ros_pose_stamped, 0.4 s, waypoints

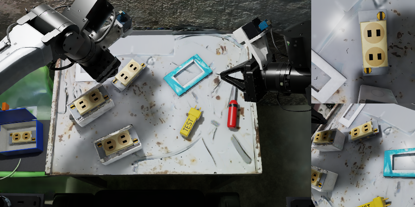R 280 -132 844, 27 76 -58, 63 -60 -49, 0. L 337 141 781, 18 -19 -97, -72 -69 0, 60. Camera -1 -8 1504, 31 4 -95, 1 -100 -3
right_pose: {position: {x: 0.2795, y: -0.1316, z: 0.8439}, orientation: {x: -0.854, y: -0.251, z: -0.269, w: 0.368}}
right_gripper: {position: 0.0000}
left_pose: {position: {x: 0.3373, y: 0.1413, z: 0.7814}, orientation: {x: 0.912, y: -0.388, z: 0.122, w: 0.050}}
left_gripper: {position: 0.0604}

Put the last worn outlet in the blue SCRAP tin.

right_pose: {position: {x: 0.2795, y: -0.1317, z: 0.8437}, orientation: {x: -0.854, y: -0.252, z: -0.269, w: 0.367}}
left_pose: {position: {x: 0.3577, y: 0.1016, z: 0.7677}, orientation: {x: 0.931, y: -0.340, z: 0.124, w: 0.046}}
left_gripper: {position: 0.0610}
